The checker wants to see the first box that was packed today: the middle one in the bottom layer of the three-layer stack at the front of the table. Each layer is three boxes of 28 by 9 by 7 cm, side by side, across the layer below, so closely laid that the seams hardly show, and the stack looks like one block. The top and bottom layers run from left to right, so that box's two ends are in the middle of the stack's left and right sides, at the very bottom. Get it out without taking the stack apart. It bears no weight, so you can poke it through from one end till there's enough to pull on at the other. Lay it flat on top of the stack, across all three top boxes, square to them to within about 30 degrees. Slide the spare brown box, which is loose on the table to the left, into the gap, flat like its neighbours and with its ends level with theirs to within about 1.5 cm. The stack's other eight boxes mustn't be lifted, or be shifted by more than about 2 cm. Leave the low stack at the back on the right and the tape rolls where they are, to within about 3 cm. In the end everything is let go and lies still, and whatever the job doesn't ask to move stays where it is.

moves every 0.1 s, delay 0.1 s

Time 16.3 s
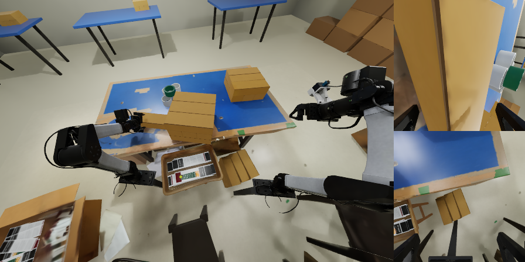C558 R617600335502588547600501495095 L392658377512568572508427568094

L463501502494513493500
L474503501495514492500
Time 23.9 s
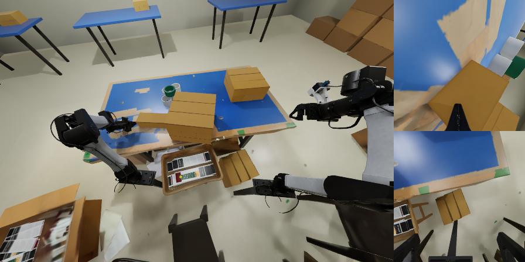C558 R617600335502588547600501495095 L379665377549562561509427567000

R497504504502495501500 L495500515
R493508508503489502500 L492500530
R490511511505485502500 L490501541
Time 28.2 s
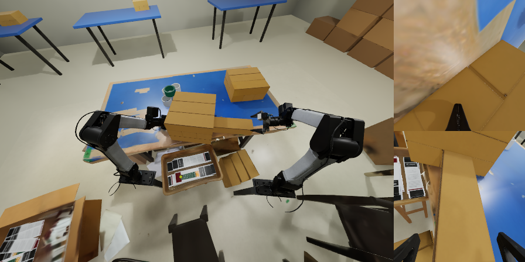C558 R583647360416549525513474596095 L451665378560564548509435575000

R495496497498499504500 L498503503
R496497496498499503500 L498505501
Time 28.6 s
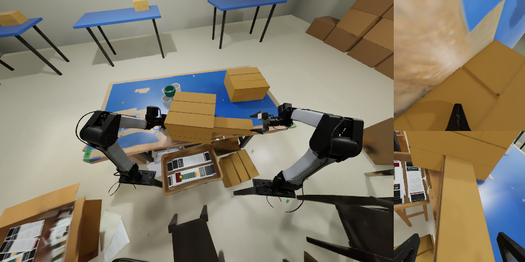C558 R582646360414546524513474596095 L451664380561562550508433574000

L498505498
L498505498
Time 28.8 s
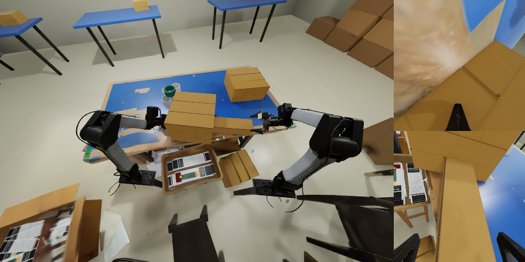C558 R581646360414545523513475596095 L451664380561562550508433574000

L498504498
L498503498
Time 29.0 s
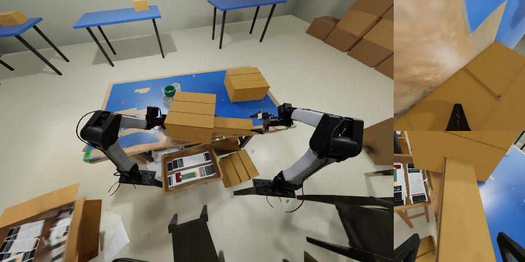C558 R581646360414545523513475596095 L451664380560562550508433574000

L498502498
L499502498
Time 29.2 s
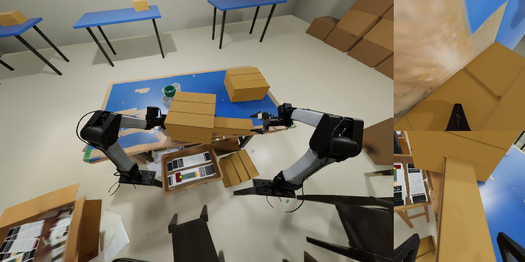C558 R581646360414545523513476596095 L451665380560562550508433574000

L499502498
L499501498
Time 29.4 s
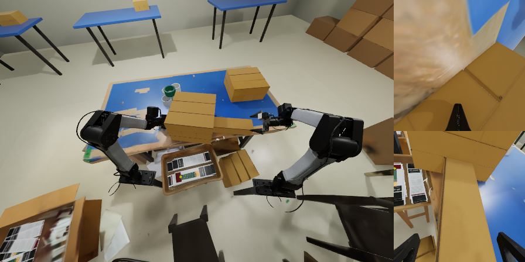C558 R581646360414545523513476596095 L450665380560563550508434574000

hold
hold
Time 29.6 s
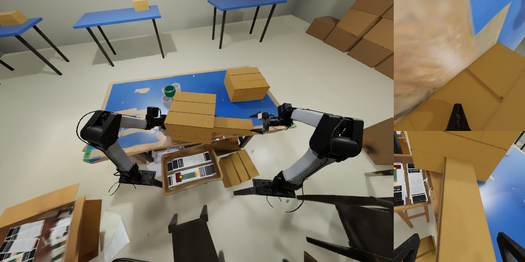C558 R581646360414545523513476596095 L450665379560563549508434575000

hold
hold
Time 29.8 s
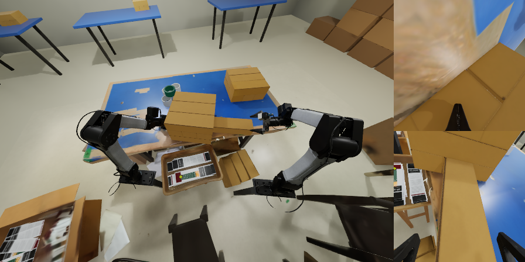C558 R581646360414545523513476596095 L450666379560564549508435575000

hold
R502505507500499499500 L490497502
R503508514500498498500 L480496504
R498517513 L469492505
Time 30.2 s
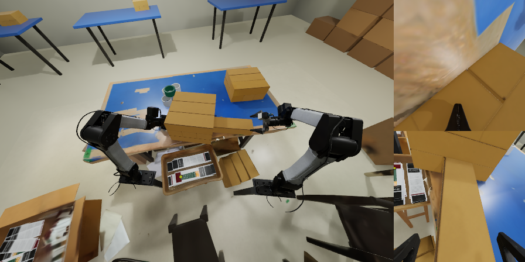C558 R582646361414545523512475596095 L449666379559564549508435575000

R493525505 L461487506
R492521499 L473485504503503499500
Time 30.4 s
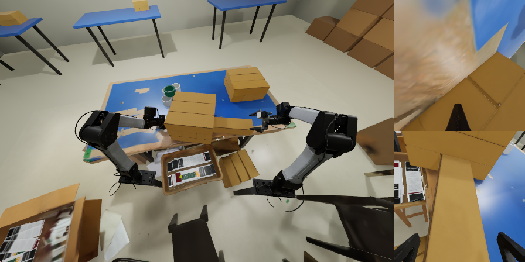C558 R581648364414545522511475596095 L443667380558565549507436577000

R494522500 L478476504504504498500
R496522503 L478468506505505498500
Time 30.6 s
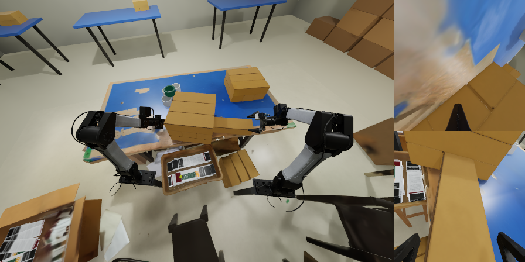C558 R580651363413545521510475596095 L437667380557566549505437578000

R498520509498502498500 L475460508505505498500
R500517514497501498500 L471454510505504498500
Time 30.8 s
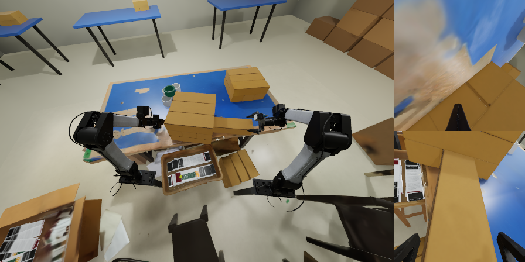C558 R579654364413545521510474596095 L433664380557566549506437577000

R500517515491502499500 L479454506504505498540
R500516514486502500500 L486457501502505498540
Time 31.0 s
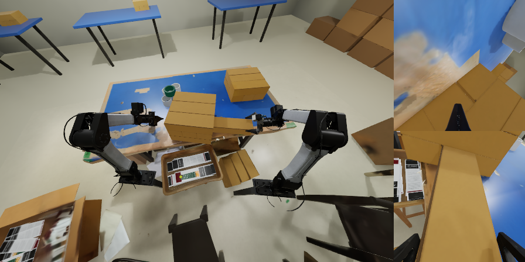C558 R578657367413546520510477597095 L426657383557564551505435576014

R496524505480502501500 L493462498501505499540
R493532498477501501500 L496464497501504499540
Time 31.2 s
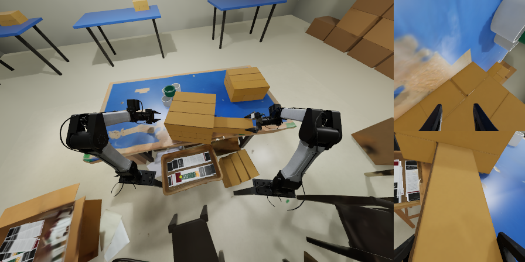C558 R578659368413546517511483598095 L425653383558564551506435576043

R494528496482501500500 L499472497502504498540
R495520495487501499500 L500478498502503498529
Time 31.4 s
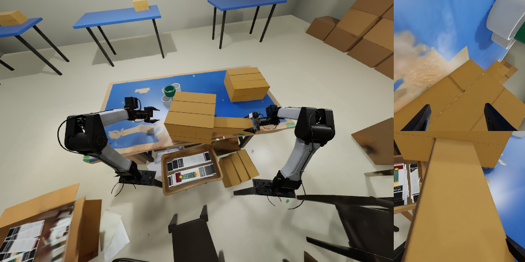C558 R577664369412546512511493599095 L424650383558565549507436576074

R499508495493501498500 L501484499502503498513
R499506496496501498500 L501484502503502498505
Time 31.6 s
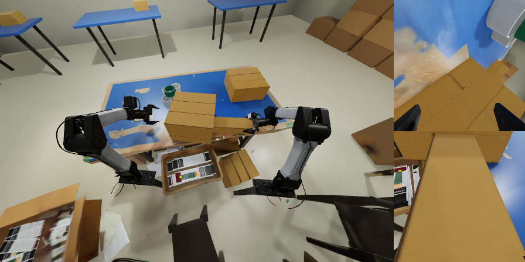C558 R576666368412547511511498599095 L424649382559565548507437577092

R499505496496500498460 L501482504504502499500
R499505496496500498460 L500482505505502499500
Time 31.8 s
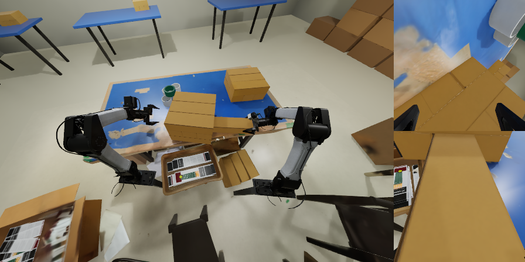C558 R576666368412547511511498599092 L424649382559565547507437578094

R498506496497500498460 L500484504505502499500
R498506496497500498460 L500489502503501499500
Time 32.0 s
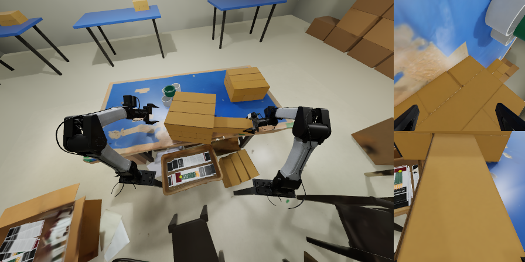C558 R577666368412547511511498599089 L424647382560564548508436576094

R498506496497500498460 L500496500
R498506496497500498490
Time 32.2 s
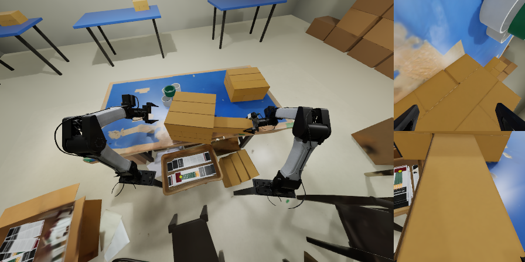C558 R577666368412547511511498599089 L424645383560563549508434575094

R510505488497500498490
R521505480497500498490
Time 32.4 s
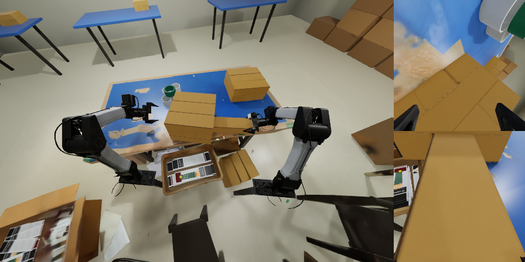C558 R577666368412547511511498599089 L424645383560563549508434575094

R520492474498501501490
R516478468498502504490
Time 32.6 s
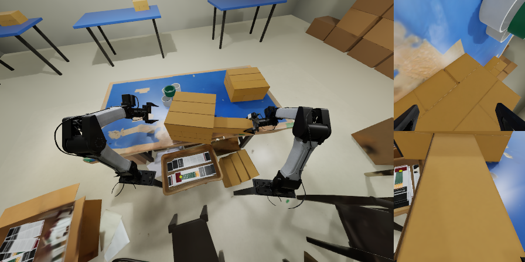C558 R578666367412547510511498599089 L424645383560563549508434575094

R512466468499503506490
R514454479501510505490
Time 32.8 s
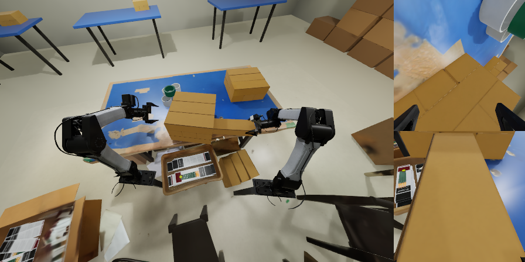C558 R580665362412547510512500599089 L424645383560563549508434575094

R517442493504516504490
R515445503507515505490
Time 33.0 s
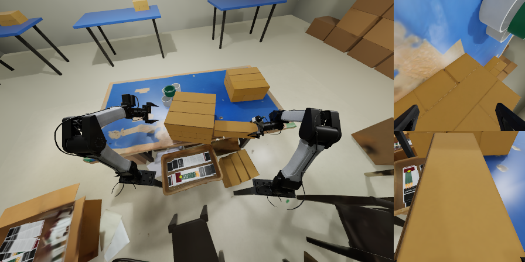C558 R582663357414549511515505599089 L424645383560563549508434575094

R515441518510517505490
R514442524509518506490
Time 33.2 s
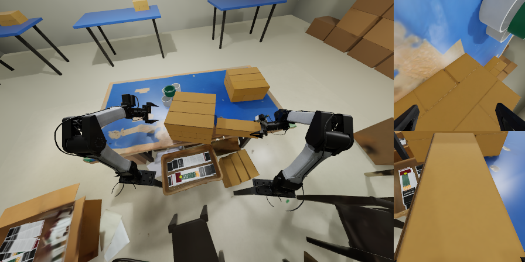C558 R585656358416551520525503597089 L424645383560563549508434575094

R513443522508518505490
R513436526510518505490
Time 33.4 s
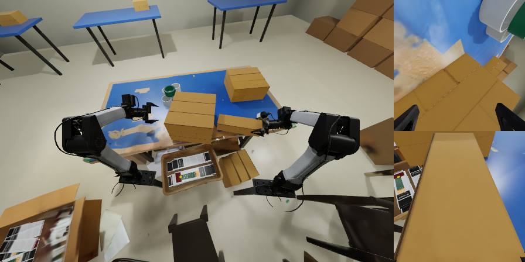C558 R586653359419553525531504595089 L424645383560563549508434575094

R512433529512519504490
R510434528512518504490
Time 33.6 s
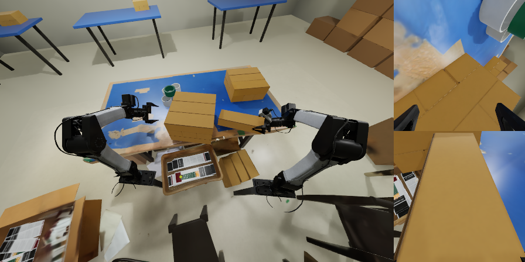C558 R588647362423554534542504591089 L424645383560563549508434575094

R508432530513518503490
R506430531513517503490
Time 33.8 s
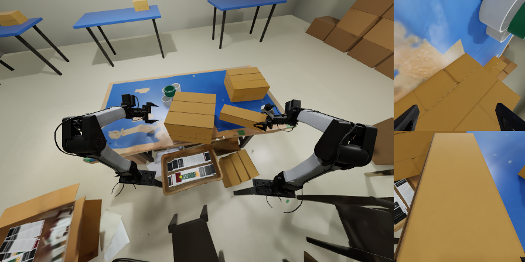C558 R590641366428555542552503585089 L424645383560563549508434575094

R503430531514516502490
R499424532517515502490
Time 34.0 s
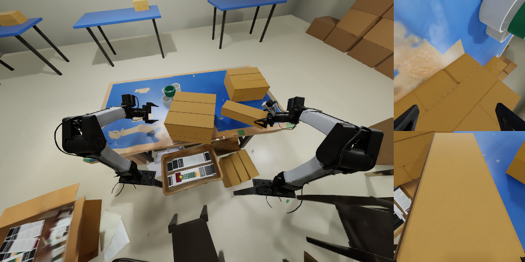C558 R590639367431557546558505581089 L424645383560563549508434575094

R500429528519510502490
R499422530521511501490
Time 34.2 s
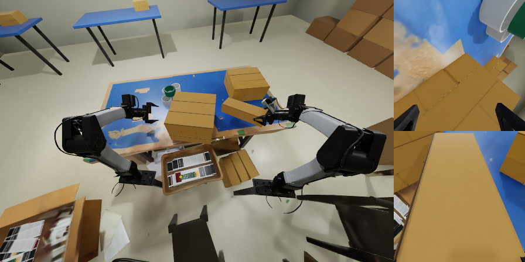C558 R590636369436558550564506576089 L424645383560563549508434575094

R500430526522507501490
R499423528523509500490
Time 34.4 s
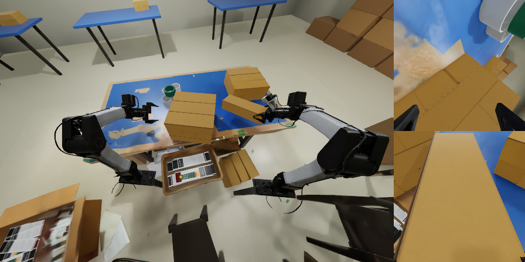C558 R589633371439559553569507572089 L424645383560563549508434575094

R500427524524505500490
R501431522524503500490
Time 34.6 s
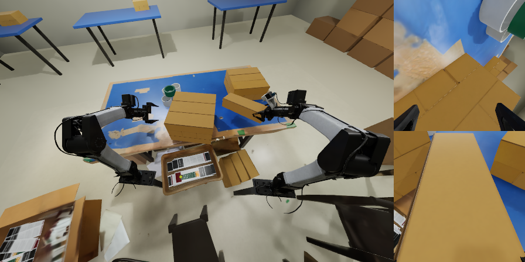C558 R588631373442560555572507569089 L424645383560563549508434575094

R496422523525504501490
R496425521525503500490
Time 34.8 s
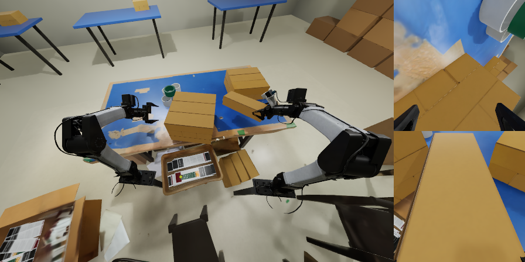C558 R588630374444560557575507566089 L424645383560563549508434575094

R496426519526501500490
R500430517526499500490
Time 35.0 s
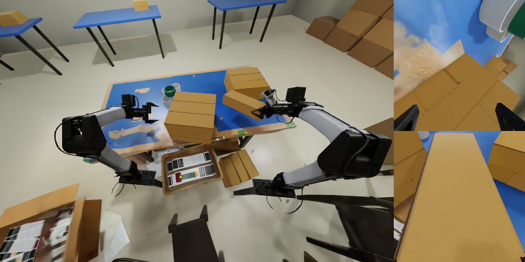C558 R587628375445560558576508564089 L424645383560563549508434575094

R497421520527503500490
R497423520527502500490
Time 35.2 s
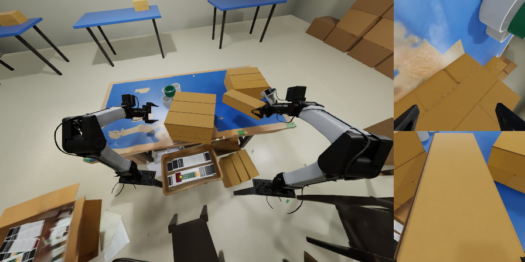C558 R587627375447560559578508562089 L424645383560563549508434575094

R497424519527501500490
R500427517527499500490
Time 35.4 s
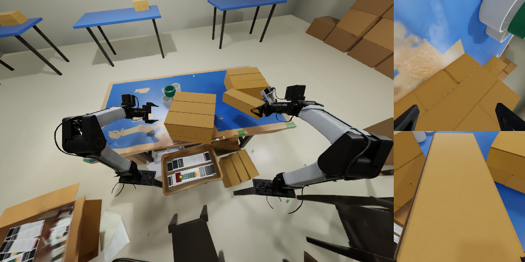C558 R586626376448561560579507561089 L424645383560563549508434575094

R502430517527499500490
R496418521528503500490
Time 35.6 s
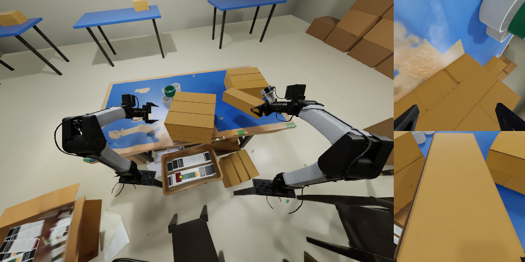C558 R586625376448560561580508560089 L424645383560563549508434575094

R495419520528502500490
R495423519527501500490
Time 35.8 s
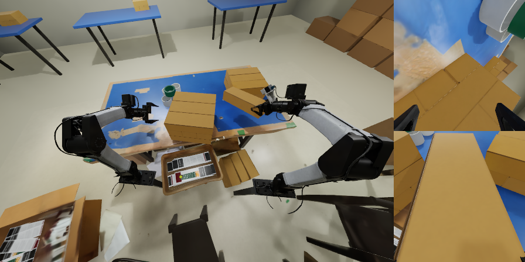C558 R585622377450559563581506559089 L424645383560563549508434575094

R498437515524500500490
R492438515521504500490
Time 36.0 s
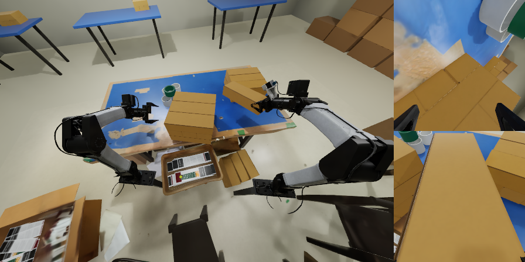C558 R584616378450556566581504559089 L424645383560563549508434575094

R483431516520507501490
R484430515521505501490
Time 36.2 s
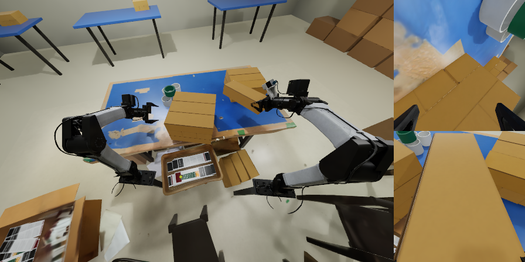C558 R583616379452556567582503557089 L424645383560563549508434575094

R483422515521507502490
R494431513520507502490
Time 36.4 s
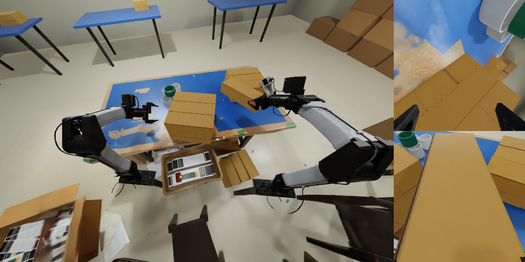C558 R577612379452556568583503556089 L424645383560563549508434575094

R489431511519510503490
R480431508518510504490
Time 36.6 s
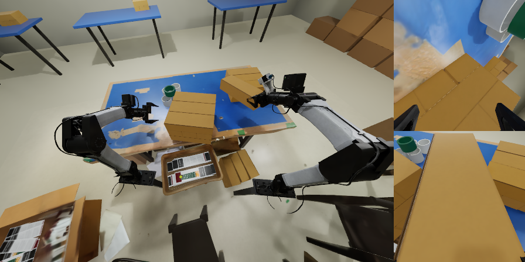C558 R576608380455555570585502553089 L424645383560563549508434575094

R471427506518511504490
R480429507519509504490
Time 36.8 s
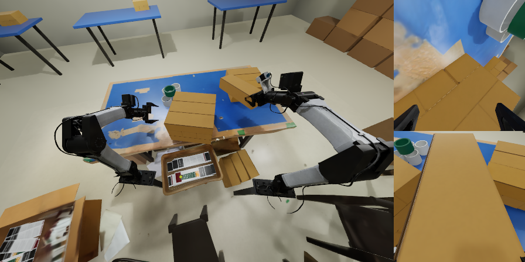C558 R571606380458556571587502549089 L424645383560563549508434575094

R495435510520508504490
R493440509518509505490
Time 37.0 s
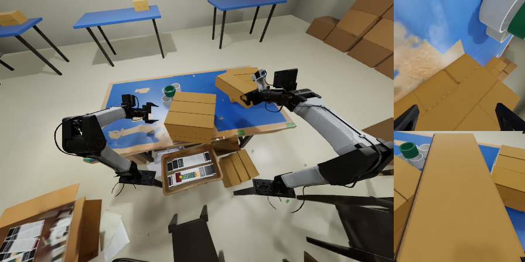C558 R564602379458555572587502549089 L424645383560563549508434575094

R485441507517512505490
R471435505517512506490
